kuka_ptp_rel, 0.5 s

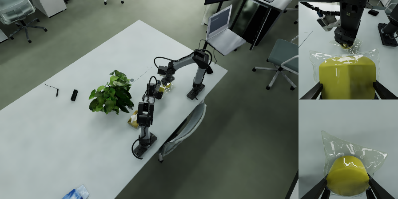R joints 30 92 50 -44 3 37, 238 -205 26, 8 -1 -100, -13 -99 0, 65. L joints -53 96 49 7 21 14, 210 -57 102, 13 -79 -59, -98 -19 4, 72. Camera -266 579 1314, 34 -37 -86, -74 -68 0

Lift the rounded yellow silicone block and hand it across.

R: PTP_REL {A1 -0.05, A2 -1.79, A3 3.36, A4 -5.20, A5 0.00, A6 -0.05}
R: GRIP(58.2)
L: GRIP(66.1)
